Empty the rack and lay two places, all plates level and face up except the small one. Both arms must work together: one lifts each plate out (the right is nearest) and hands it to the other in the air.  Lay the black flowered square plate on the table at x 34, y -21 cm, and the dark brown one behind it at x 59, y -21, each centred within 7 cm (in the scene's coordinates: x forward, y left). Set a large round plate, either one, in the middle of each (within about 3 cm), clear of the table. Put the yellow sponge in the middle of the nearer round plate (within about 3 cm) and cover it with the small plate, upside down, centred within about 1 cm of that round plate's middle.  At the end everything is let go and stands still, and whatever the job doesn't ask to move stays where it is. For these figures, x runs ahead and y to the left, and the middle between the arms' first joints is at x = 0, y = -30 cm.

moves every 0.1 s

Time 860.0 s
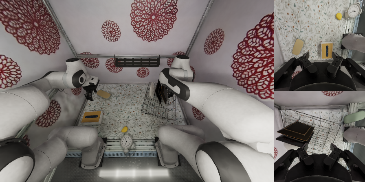C550 R568646366501600501500501400085e568562247 L414650359500600497500497400085e415563243

R500502505499496500460
R501503511499491499460
R501506520498486498460
R502507524497483498460
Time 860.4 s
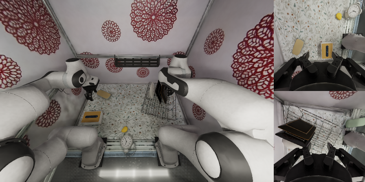C550 R568648371503600499516499401056e569560253 L414650359500600497500497400085e415563243

R502507525496482498468
R502506525497481498478
R502506524497481499488
R502506524497482499500
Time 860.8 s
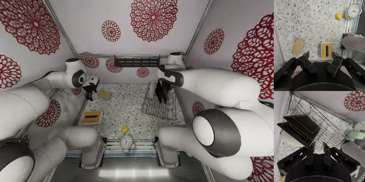C550 R569651380506600496543494410029e570556267 L414650359500600497500497400085e415563243

R503507525496482498500
R501507525497481498500
R501507524497481498500
R503506525497481498500
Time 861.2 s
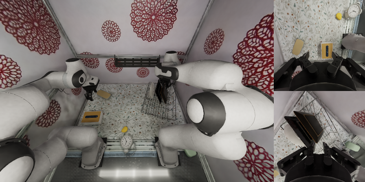C550 R570654390510599494567488426029e569555280 L414650359500600497500497400085e415563243

R503506525497482498500
R501507525497482498500
R502507524497481498500
R502506523497483498500
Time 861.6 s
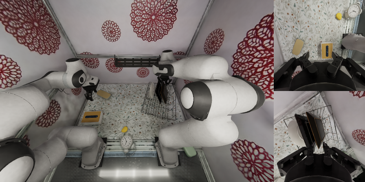C550 R570657400515599493584483448029e568555290 L414650359500600497500497400085e415563243

R502504516498490499500
R502503512498492499500
R502502510498490499500
R501503512499491499500
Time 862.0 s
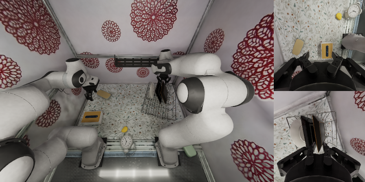C550 R570658405517598493590481461029e567556296 L414650359500600497500497400085e415563243

R501504510499493499500
R501502507499495499500
R501502507499496499500
R501502507499495499500
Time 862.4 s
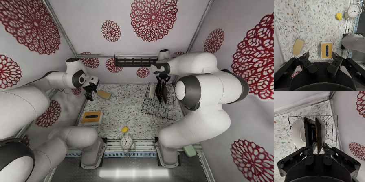C550 R571659408519598493593480468029e567557300 L414650359500600497500497400085e415563243

R501502507499494499500
R501502507499495500500
R500501505
R501501502
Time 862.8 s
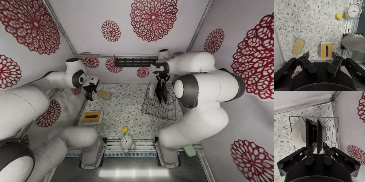C550 R571660410520598493594479474029e566557302 L414650359500600497500497400085e415563243

hold
hold
R502508500 L502501502498498498460
R503517499 L505502503497496497460
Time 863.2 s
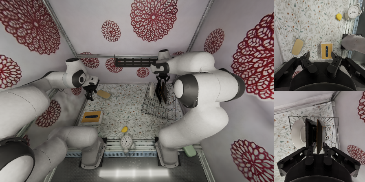C550 R571661409519598493594479474029e566558302 L414650359502600496502496400077e415563245

R505525500 L509504507494494494460
R505525500 L511505508492493492463
R505520500 L512505509491492491472
R504517500 L513505510492492491481
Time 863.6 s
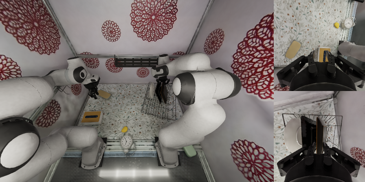C550 R573670409519598492594480474029e566558305 L418652362514598486512485402040e414558255

R506508499500500495500 L514504510492492491490
R509501499499499490500 L513505509491491491500
R509496497497499487494 L513505510491491491500
R510497497497500487494 L514505510491492491500
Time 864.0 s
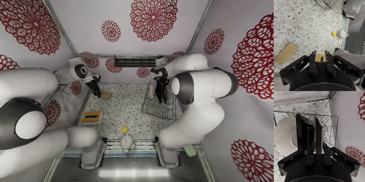C550 R576671408532594491591467475025e565559307 L424655365528593477522471407035e413556267

R512497498497500487492 L514504509491492491500
R512497498497500486500 L513504510491491492500
R511496497496500485490 L513505510492491492500
R510497498497500485493 L513505510492492491500
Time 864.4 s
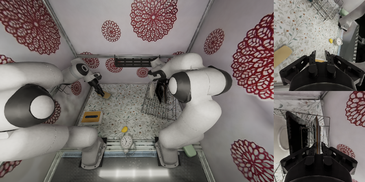C550 R580670406550585486582448478014e564560310 L429657369542586471529456415035e413555279

R507499499498500492483 L513505510492492490500
R503499500500500498488 L513504510491491491500
R502499501500500500491 L513504510491491491500
L513504510492492491500
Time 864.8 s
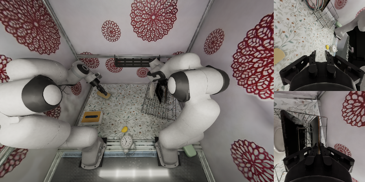C550 R582669406554583485580444478005e563560311 L434659373557575467533442425035e412556289

R499492500 L512505510492491491500
R499483500 L513505510491491491500
R500469500 L513505510492492491500
R500461500 L512505511492492491500
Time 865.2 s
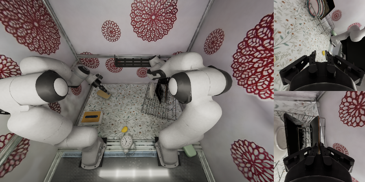C550 R582662407554583486580444478005e563560308 L439662376570563467534429438035e411557298

R500474499 L507502507495495495500
R500476499 L506501505496496496500
R501472500 L507500505496495496500
R501459500 L508503506495494494500
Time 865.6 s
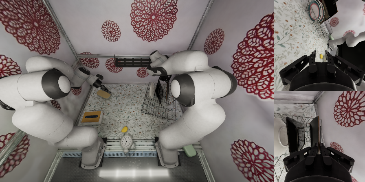C550 R582651407554583486580444478005e564558304 L442662379577556468533423445035e411559303

R500469499 L505504505496497496500
R503476498500500502496 L505501505496497496500
R507473500500499504496 L507500507496496495500
R511460499501499506496 L508504507495494494500
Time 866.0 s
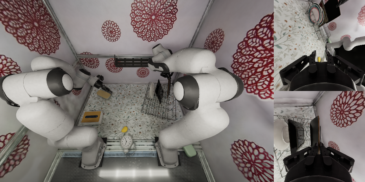C550 R583639406551585487582448478005e565557300 L444663381582549470531418452035e411560307

R507469497500500504496 L505504505496496496500
R506476498500499504496 L506501505496496496500
R507474500500499504496 L507500506496495495500
R511461500501499506496 L508504506495494494500
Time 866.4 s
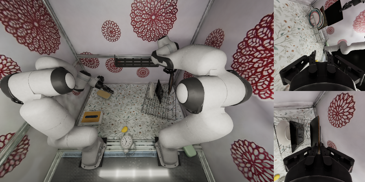C550 R586628406545589488586454479005e567556296 L447665383587542473529413459035e411562311

R508470497500499504496 L505504504496497496500
R500476497501499508496 L507502506496496495500
R496474496502498513496 L509501509494494493500
R499469496502498512496 L508504507495494494500
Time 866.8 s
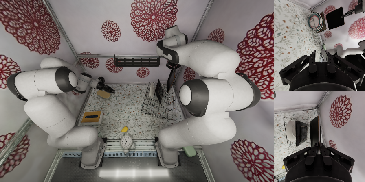C550 R587616405532594491592467480005e568556292 L450666385591533477525408468035e410564315

R490483492501498512496 L509506507494494494500
R473505493501497516496 L511502510493492493500
R465513495503497519496 L513505510492491491500
R471509491504497518496 L512508509492491491500
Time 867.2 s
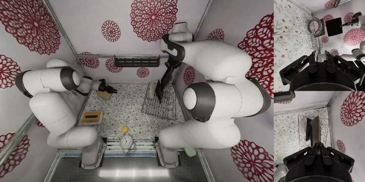C550 R576617402510599493598489483005e570555287 L454668388597521485518404481035e410566320

R481507494502498511496 L508502506495495494500
R479511496502498511496 L507501506496495495500
R474512497502498514496 L508502509494494494500
R476511496502498513496 L508504507495494494500
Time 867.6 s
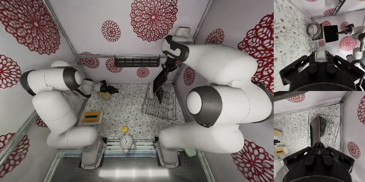C550 R566622399491599495599508486005e571555283 L457669391599512491511401490035e409569324

R479511496502498511496 L508505505495495494500
R474513497503498513496 L508501507495494494500
R474514496503499513496 L507502506495495495500
R476514496502499512496 L506504505497496496500
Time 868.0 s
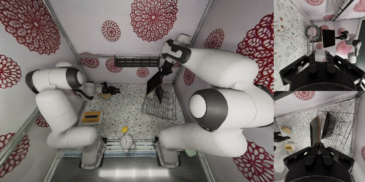C550 R557629398475597497596525489005e572555280 L460671393600505498505400497035e409571327

R473514497502498513496 L505501505498497497500
R472515498502498513496 L504501504498497497500
R473517498503498512496 L502501502498498498500
R471516498503498513496
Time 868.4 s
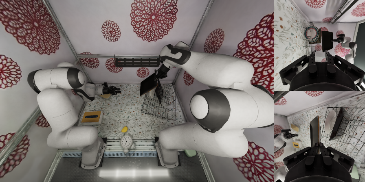C550 R545636396458591498591542493005e573555280 L461671394600502501502400500035e409572328

R470517497502498514496
R482510499501499508496
R483509501502500508496
R477511501503499510496
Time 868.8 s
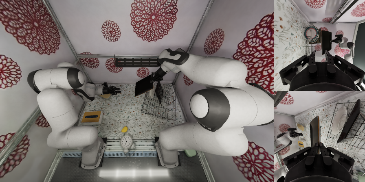C550 R536642396446584499584554495005e573555282 L461671394600502501502400500035e409572328

R467519498502498513496
R479515500501499508496
R480510503502500509496
R479508501502499510496
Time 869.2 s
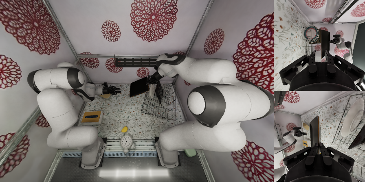C550 R527649395435576500576565498005e572555285 L461671394600501501501400500035e409572328

R476513499501499510496
R481512501501499506496
R488504502501500505496
R490502501501500505496
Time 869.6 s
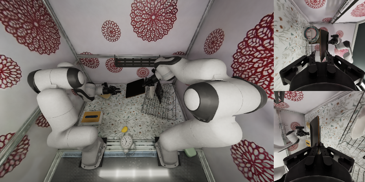C550 R520654394429570499570571500005e570555289 L461671394600501501501400500035e409572328

R491503501501500504496
R491503501501500504496
R492501501501500503496
R493500501501500503496
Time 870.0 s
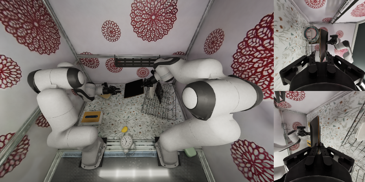C550 R517656394426567500567574500005e570555291 L461671394600501501501400500035e409572328

R493502501500499503496
R492502501500499503496
R494500502
R497497502
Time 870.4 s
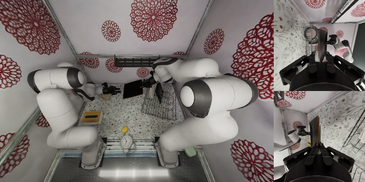C550 R514658394425566499566575501005e569556293 L461671394600501501501400500035e409572328

R499496502
R499496501
R499496501
R499496501
R499497500
hold
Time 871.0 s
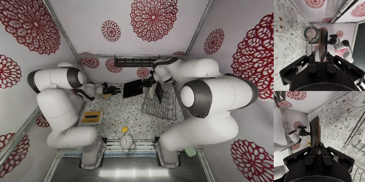C550 R514657395424566499566576501005e569556293 L461671394600501501501400500035e409572328

hold
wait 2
L509500500
L518500500
L526501500
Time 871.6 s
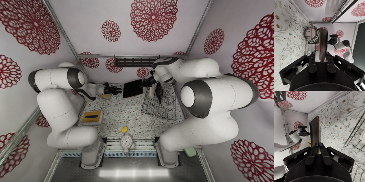C550 R514657395424565499565576501005e569556293 L466671394600501501501400500035e411572328

L526501501
L521500501499499501466
L518501501499499501466
L509501500500499501469
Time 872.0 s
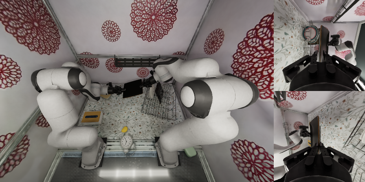C550 R514657395424565499565576501005e569556293 L474671394600502502502400501017e413571327

L503501500500500500478
L498500500500500500488
L499500500500500500495
R501501500500500500525 L499500500500500500495
